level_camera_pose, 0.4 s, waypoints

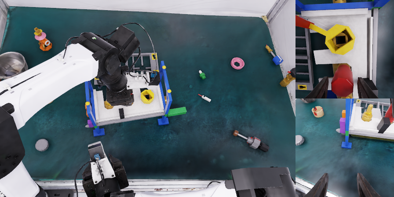R -99 627 114, -31 58 76, 94 6 34, 49. L -35 606 307, 26 96 5, 10 2 -99, 44. Camera 724, 4 90 44, 100 -5 0
R475657278469558576594506534049 L491651327526596505510502401044

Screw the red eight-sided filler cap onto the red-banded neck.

R475657278469558576594506534050 L492654327526596503510500400045
